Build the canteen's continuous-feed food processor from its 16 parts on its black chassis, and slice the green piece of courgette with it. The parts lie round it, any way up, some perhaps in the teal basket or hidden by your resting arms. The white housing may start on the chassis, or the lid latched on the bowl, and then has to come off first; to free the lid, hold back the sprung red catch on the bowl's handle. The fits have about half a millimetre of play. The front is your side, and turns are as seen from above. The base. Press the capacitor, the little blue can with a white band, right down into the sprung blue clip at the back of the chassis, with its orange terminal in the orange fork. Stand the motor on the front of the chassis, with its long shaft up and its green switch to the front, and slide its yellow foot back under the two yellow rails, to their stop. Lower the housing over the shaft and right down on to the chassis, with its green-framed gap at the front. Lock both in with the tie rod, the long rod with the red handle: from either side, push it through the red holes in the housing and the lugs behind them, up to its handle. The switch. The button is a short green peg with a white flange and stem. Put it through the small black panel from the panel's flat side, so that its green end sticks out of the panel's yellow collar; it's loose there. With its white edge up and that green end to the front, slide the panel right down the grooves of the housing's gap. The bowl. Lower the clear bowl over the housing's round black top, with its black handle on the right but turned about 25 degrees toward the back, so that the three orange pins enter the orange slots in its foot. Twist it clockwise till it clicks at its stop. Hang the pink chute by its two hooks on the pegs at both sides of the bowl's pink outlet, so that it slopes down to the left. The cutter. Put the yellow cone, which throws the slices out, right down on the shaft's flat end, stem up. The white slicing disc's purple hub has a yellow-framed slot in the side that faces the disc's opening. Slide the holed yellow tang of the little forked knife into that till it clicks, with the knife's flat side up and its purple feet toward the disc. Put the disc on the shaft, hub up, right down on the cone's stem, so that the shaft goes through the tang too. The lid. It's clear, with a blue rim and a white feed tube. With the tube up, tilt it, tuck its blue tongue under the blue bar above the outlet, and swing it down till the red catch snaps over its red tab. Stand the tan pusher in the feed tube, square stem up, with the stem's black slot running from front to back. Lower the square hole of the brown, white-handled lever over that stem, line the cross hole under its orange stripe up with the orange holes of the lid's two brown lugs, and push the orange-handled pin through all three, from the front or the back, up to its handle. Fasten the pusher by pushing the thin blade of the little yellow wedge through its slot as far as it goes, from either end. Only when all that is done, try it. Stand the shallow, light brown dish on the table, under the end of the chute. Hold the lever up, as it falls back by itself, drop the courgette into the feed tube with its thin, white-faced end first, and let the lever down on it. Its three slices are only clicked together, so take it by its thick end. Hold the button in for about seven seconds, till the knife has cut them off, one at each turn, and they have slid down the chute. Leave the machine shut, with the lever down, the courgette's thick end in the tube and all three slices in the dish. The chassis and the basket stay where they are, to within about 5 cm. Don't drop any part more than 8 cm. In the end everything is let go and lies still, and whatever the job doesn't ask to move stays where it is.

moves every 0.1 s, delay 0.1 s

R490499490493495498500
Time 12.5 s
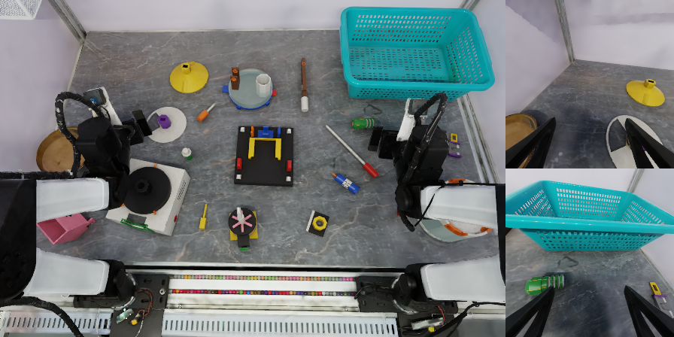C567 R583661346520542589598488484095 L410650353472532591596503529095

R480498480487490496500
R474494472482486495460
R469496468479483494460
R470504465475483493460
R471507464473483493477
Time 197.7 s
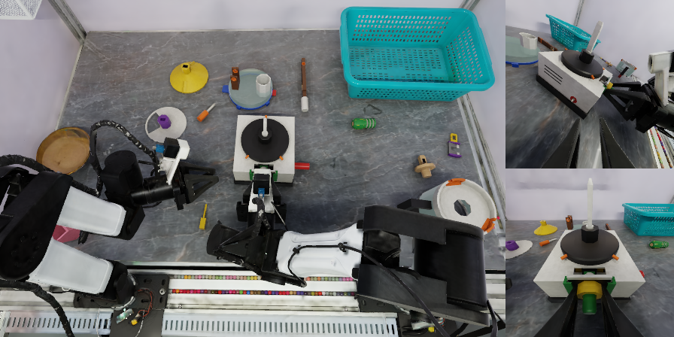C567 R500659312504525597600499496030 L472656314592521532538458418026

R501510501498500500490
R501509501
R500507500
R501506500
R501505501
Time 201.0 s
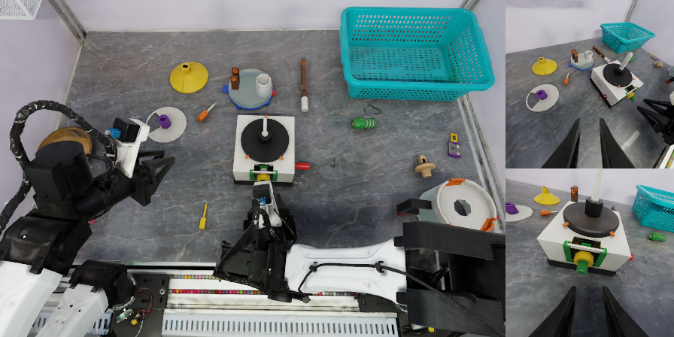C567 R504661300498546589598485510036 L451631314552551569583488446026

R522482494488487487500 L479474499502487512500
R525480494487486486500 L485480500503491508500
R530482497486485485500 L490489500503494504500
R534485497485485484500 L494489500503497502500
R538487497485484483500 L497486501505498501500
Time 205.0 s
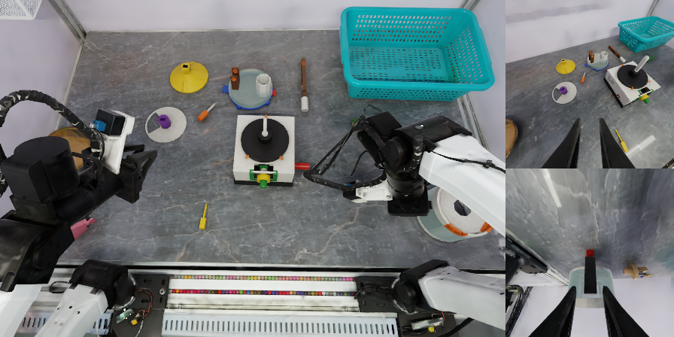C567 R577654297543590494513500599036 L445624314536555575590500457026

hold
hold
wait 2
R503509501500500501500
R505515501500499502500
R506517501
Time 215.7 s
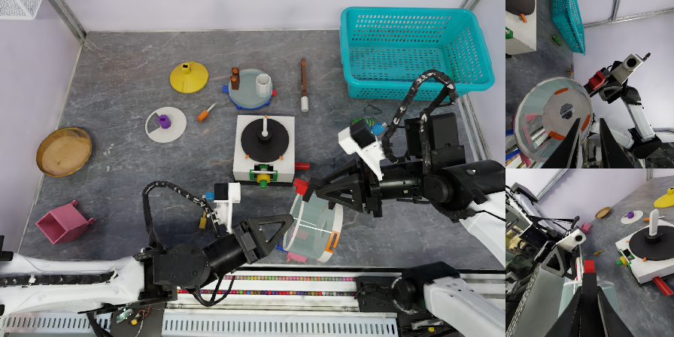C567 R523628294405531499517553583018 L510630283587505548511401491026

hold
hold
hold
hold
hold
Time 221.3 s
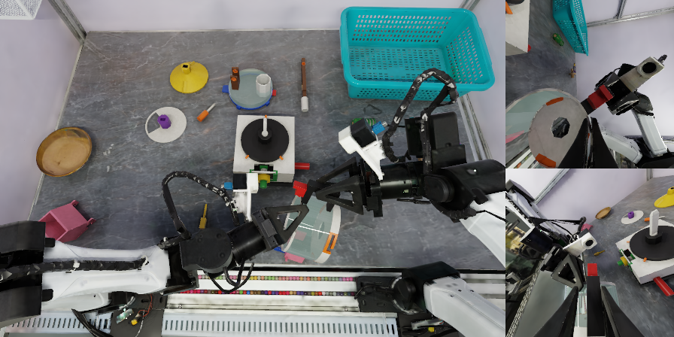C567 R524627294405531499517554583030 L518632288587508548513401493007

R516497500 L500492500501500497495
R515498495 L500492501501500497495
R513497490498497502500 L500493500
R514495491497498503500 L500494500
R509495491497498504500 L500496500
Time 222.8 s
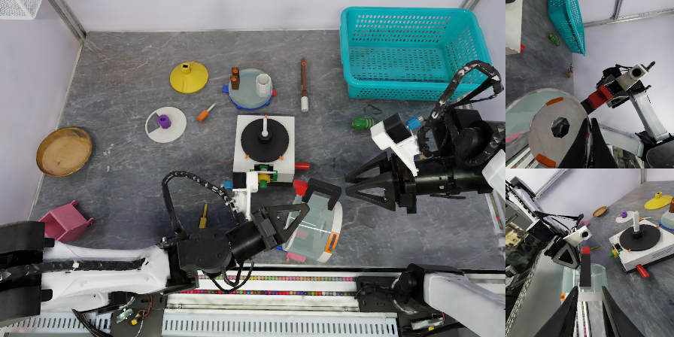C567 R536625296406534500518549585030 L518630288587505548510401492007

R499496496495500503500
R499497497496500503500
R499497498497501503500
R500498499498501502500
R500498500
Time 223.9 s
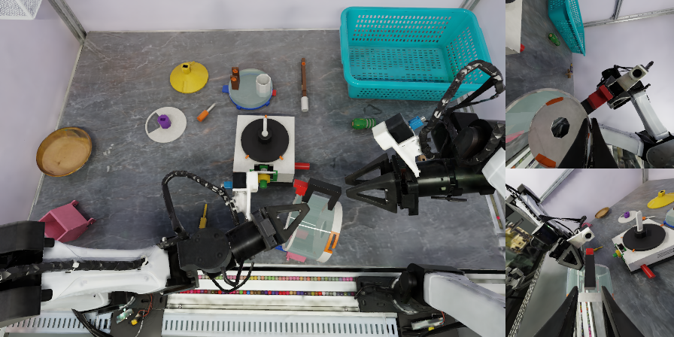C567 R536624294405532499517553583030 L518630288587505548510401492007

L481478509503496509495
R501507506505500498500 L483480512504496514495
R502512511510500497500 L487488515503496520495
R503517515514499495500 L484488518502495524495
R505526520516499494500 L483483521503494525495
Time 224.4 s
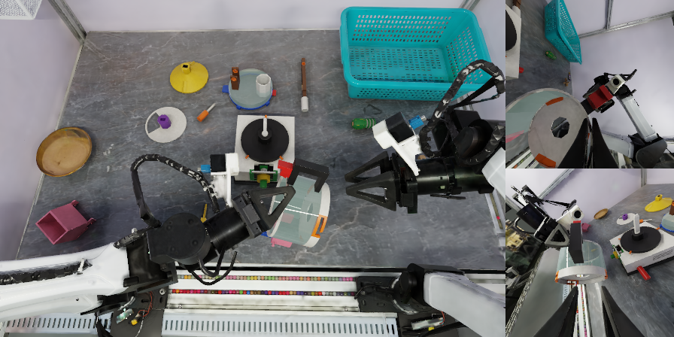C567 R536624296405532501517548586030 L509616293584507554517402487007

R507534524517499492500 L485483522503495527495
R507535522516499492500 L489492519502496526495
R508538525518499491500 L491496521502497527495
R509540528520499490500 L493497522502497528495
R509537525518499490500 L495497520501497525495
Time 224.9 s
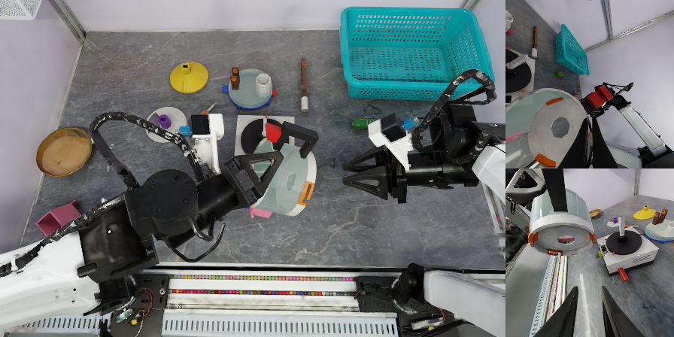C567 R537633305407535506519532593030 L504604303576521561539409482007

R509537526519499490500 L499496525502497526495
R509537527521499489500 L501499529502496529495
R507530520516499491500 L504500535502495533495
R506521513511500493500 L505500536502495534495
R504512507507500494500 L505506535502495534495
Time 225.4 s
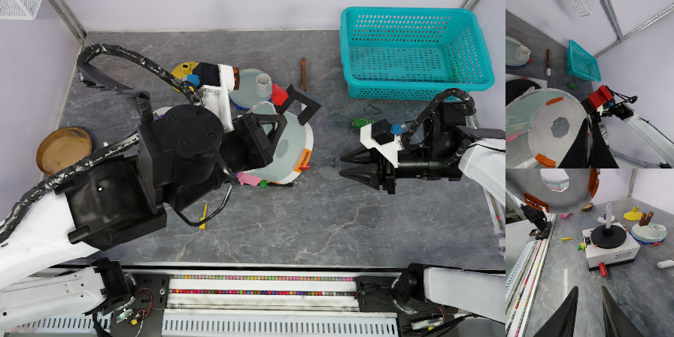C567 R540643313409540512519513597030 L506595314566536566561424480007

R504510503504500495500 L504512535501495535495
R503510500502500495500 L504520533501495536495
R503510500502501495500 L504524532500496537495
R502509499501501496500 L502530528500496537495
R502506499 L501533526499497537495
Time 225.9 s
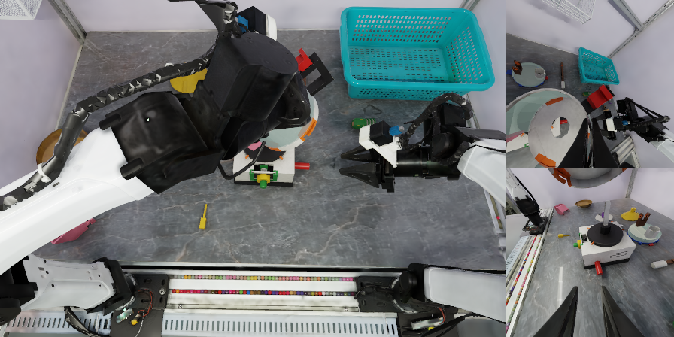C567 R540645314410542514519508598030 L513594327551552569583448478007

L499539521499497538495
L497543517498497538495
R500498500 L493550511498498538495
R499498500 L489554507497498538495
L487551501498498531495
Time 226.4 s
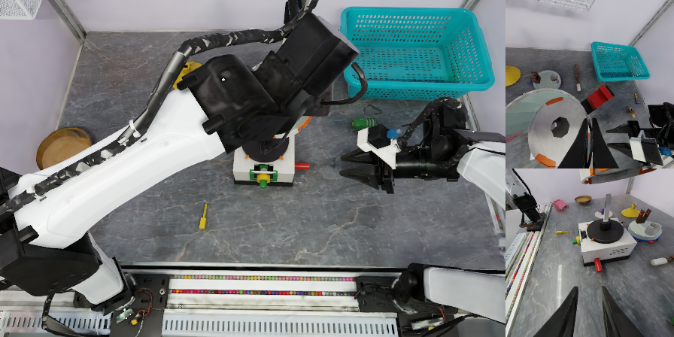C567 R541646314412544515520507598030 L518605336531565569595478479007

L488545498499498523495
L487543497500498516495
L487543499500498513495
L488535499501497511495
L489540498498497510495
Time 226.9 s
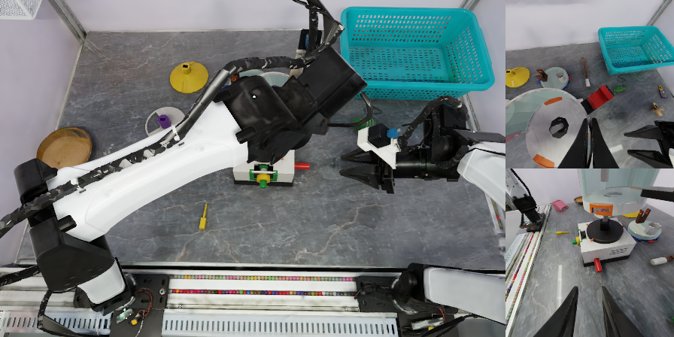C567 R541646314412544515520508598030 L518615336522568570597492477007

L490546498496497511495
L490550497494498512495
L490554497493498512495
L491555496492498513495
L491558496491498513495
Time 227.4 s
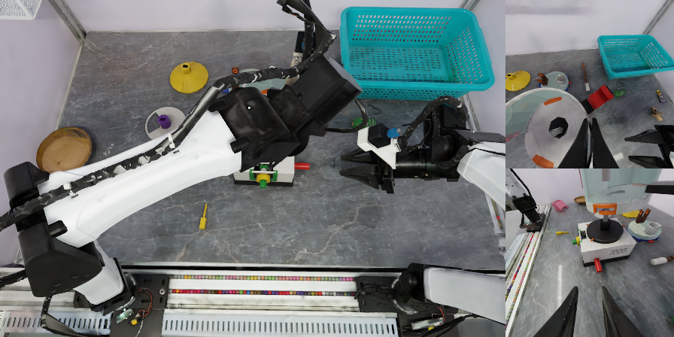C567 R541646314412544515520508598030 L518615336524563574597491477007

L491561496490498514495
L491564496489498514495
L490567496488498514495
L490567496488499514495
L490567495487499514495
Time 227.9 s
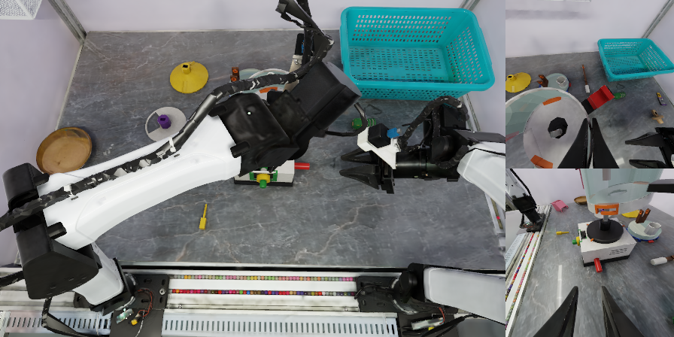C567 R541646314412544515520508598030 L518615337524560576597491477007

L490567495487499515495
L490567495486498515495
L490567495486498515495
L490567495486498515495
L490567495486498515495
L490567495486498515495
L490567495486498515495
L487566495485498517495
L484565494483498518495
L481565494481498520495
L478564493480498522495
L477563492480498522495
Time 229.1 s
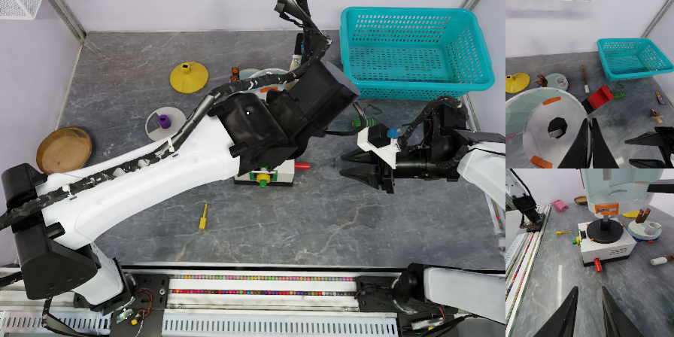C567 R541646314412544515520508598030 L518615337524561575597490477007

L477563491482497521495
L477562492483497521495
L477562492484497521495
L477562492484496521495
L477562492484496521495
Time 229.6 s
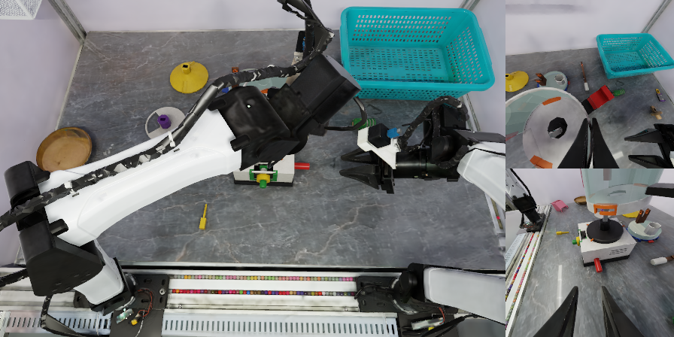C567 R541646314412544515520508598030 L518615337525564573597491476007

L477561492485496521495
L476561492485496520495
L476561492485496520495
L477556493485496520495
L478551493485496520495
L479546494485496520495
L479541494486496520495
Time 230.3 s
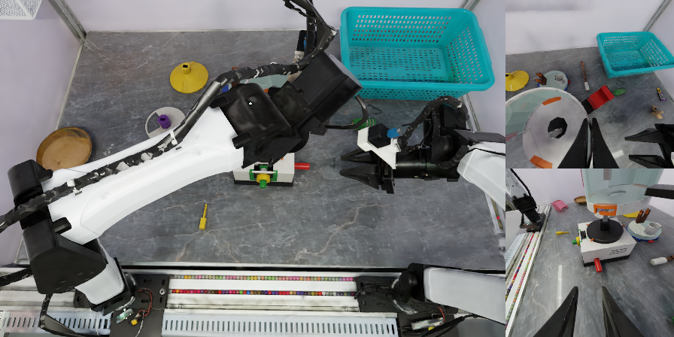C567 R541646314412544515520508598030 L518616337524565572597492476007

L479536494487497519495
L480530494488497518495
L481529493489497516495
L483528493491497515495
L485524494493497513495
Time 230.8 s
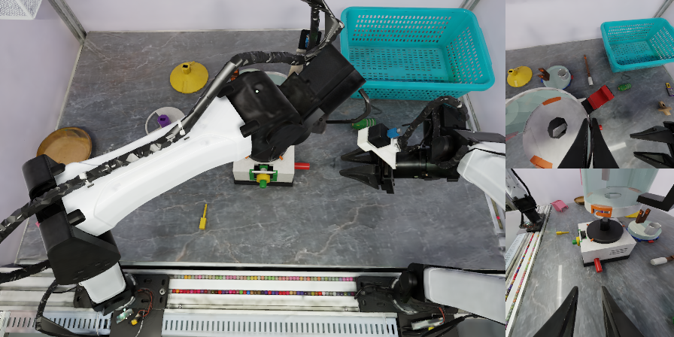C567 R541646314412544515520508598030 L516618337519571567597496477007

L487519496495497511495
L488517497496497510495
L489517498496497510495
L489515498497497509495
L489511498498498508495
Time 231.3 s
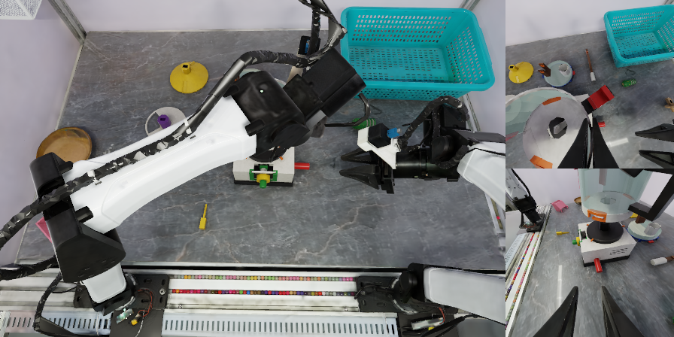C567 R541646314411544515520508598030 L516622336515575565597500477007

L490505498499498506495
L492501499500499504495
L495499500
L498499500
hold
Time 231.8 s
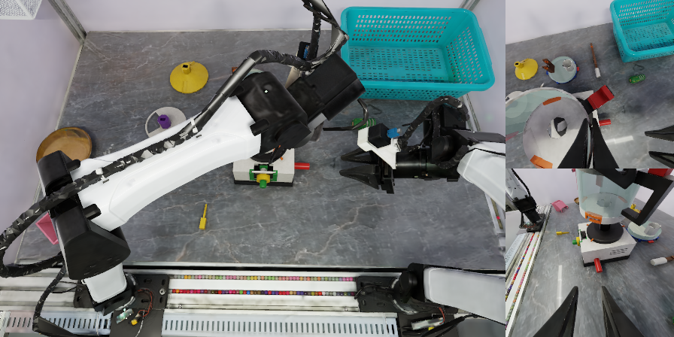C567 R541646314411544515520508598030 L513624335510577564598505479007

hold
L500498500502500498495
L501498500503500495495
L501498500504499493495
L502496499505500490495
L503487499506500487495
L504480499507500485495
L504482499506500487495
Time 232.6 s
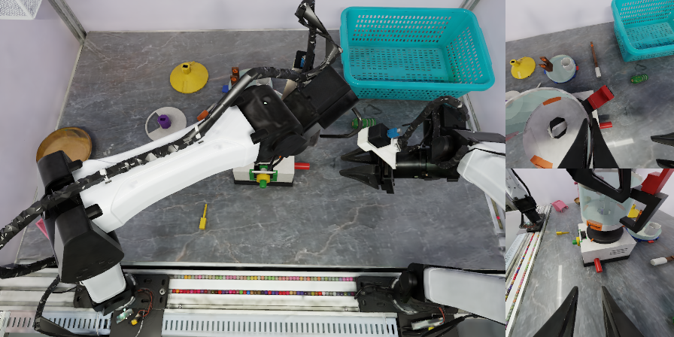C567 R541646314411544515520508598030 L513628336512575565598503479007

L505489500505500489495
L504495500503501491495
L504498499503501493495
L503494499502501493495
L504492500503501493495
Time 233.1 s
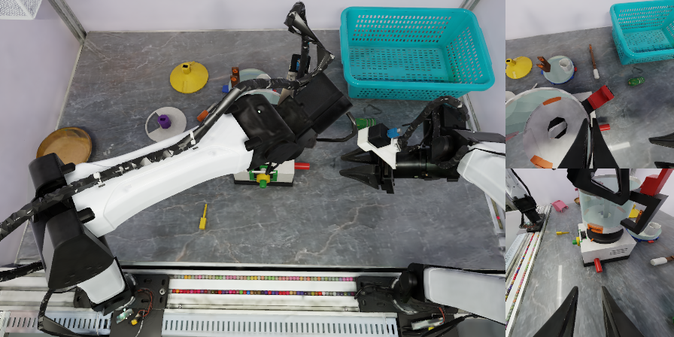C567 R541646314411544515520508598030 L513629336514573567598499480007

L504493500503501493495
L503494499502501493495
L502496498502501494495
L502495499502501493495
L502494499502501493495
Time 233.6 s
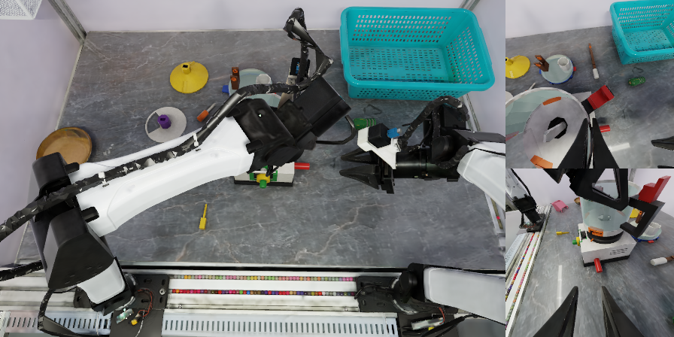C567 R541646314411544515520508598030 L514631336515573567598499480007

L502491499502501494495
L502492498502501494495
L502492498502501494495
L502492498502501494495
L502492498501501495495
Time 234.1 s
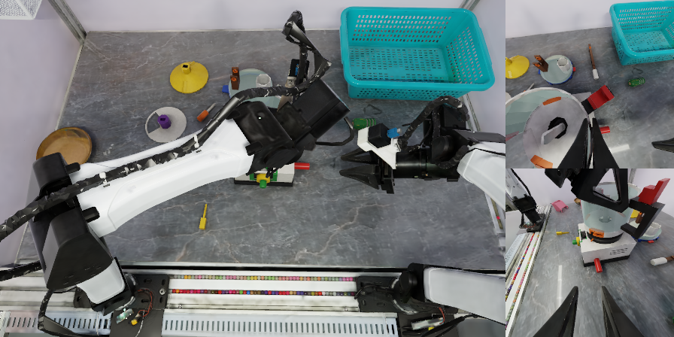C567 R541646314411544515520508598030 L514632336515572568598498480007

L501492498501501495495
L502492498501501495495
L502492498500501496495
L503493499500501496495
L504497499
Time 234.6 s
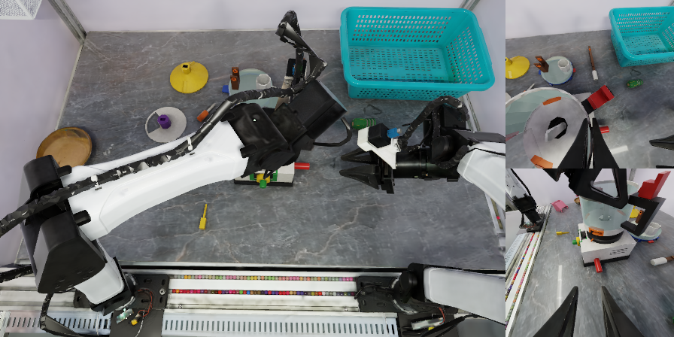C567 R541646314411544515520508598030 L513630336517570569598495480007

L503499500
hold
hold
hold
hold
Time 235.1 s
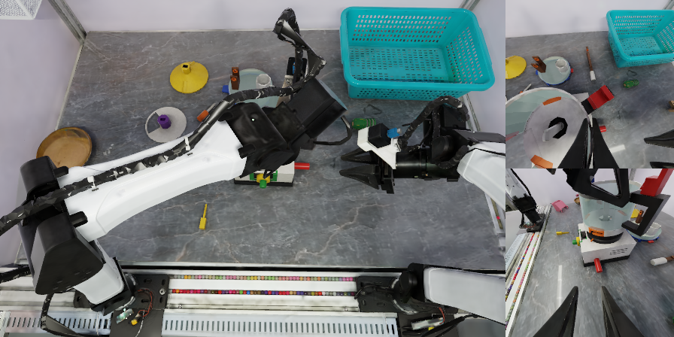C567 R541646314411544515520508598030 L514630335520570568598493479007

hold
L500504500
L501508500
L500512500
L500515500500501500495
L500514500
L500510501
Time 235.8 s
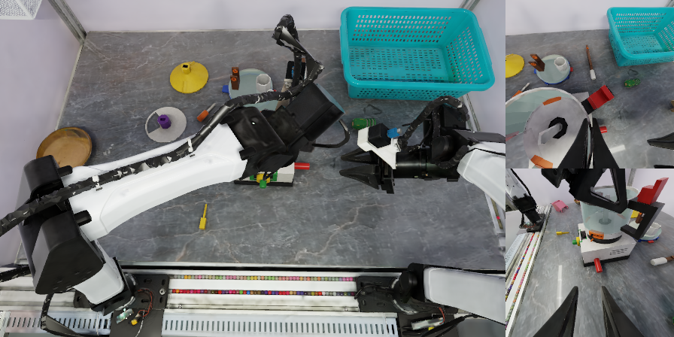C567 R541646314411544515520508598030 L514632335520570568598493479007

L500507501
L501507501
L501508500
L500509500
L501511500
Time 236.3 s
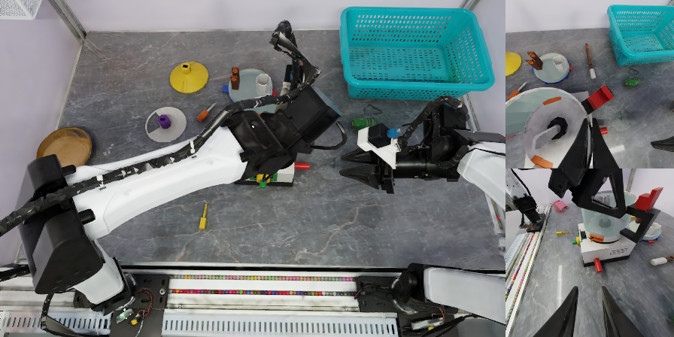C567 R541646314411544515520508598030 L514634336521570568597492479007

L501514500
L500513500
L500510501
L501508501
L500507501
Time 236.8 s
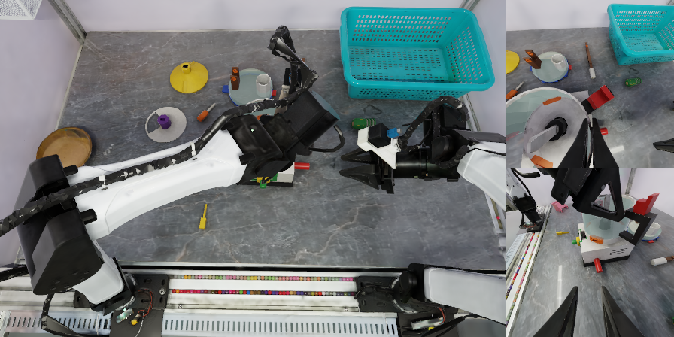C567 R541646314411544515520508598030 L514636335521570569597491479007

L500507501
L500507501
L500507501
L500507500
L500506501
L500505501
L500505501
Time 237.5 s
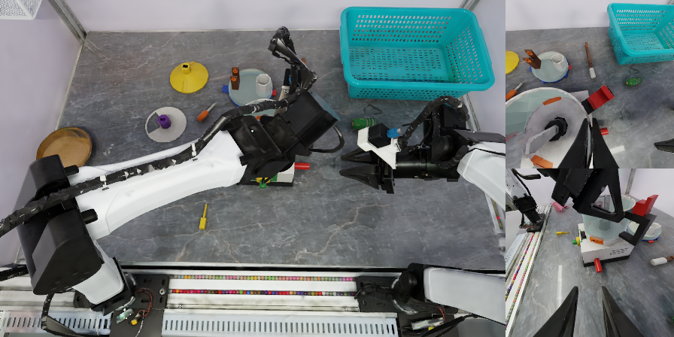C567 R541646314411544515520508598030 L514636335521570568597491479007

L500505501
L500505501
L500505501
L500505501
L500504500
L500504501
L500504501
L500504501
L500505501499499502495
L501506500
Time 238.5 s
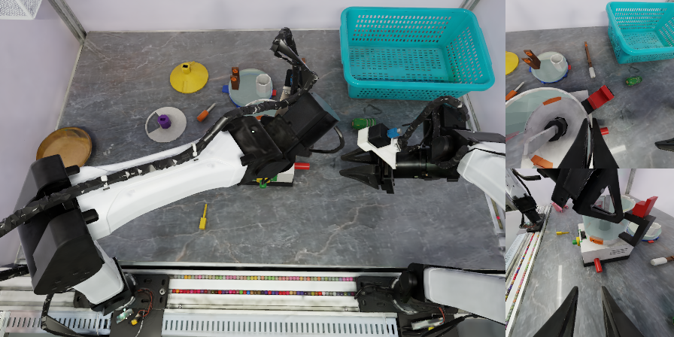C567 R541646314411544515520508598030 L514636335521570568597492478007

L501506500499501502495
L500505499499502502495
L500505498499505501495
L500505497499507501495
L500505497499507501495
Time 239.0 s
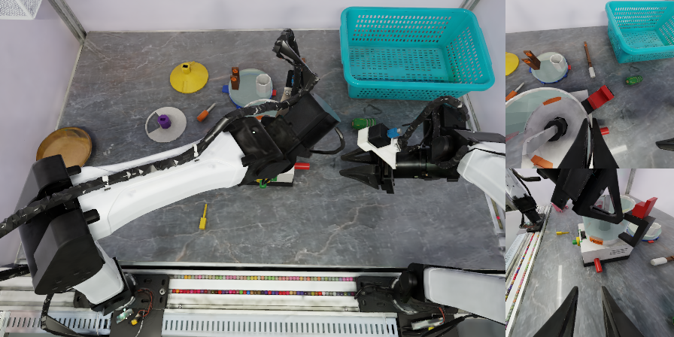C567 R541646314411544515520508598030 L515637335521570569597493477007

L500505497498506502495
L500505498498505502495
L500505498498505502495
L500505498498505502495
L500505498498505502495
L499505498498505502495
L500505498498505502495
L499507495497508502495
L498509493497510502495
L498509492497511502495
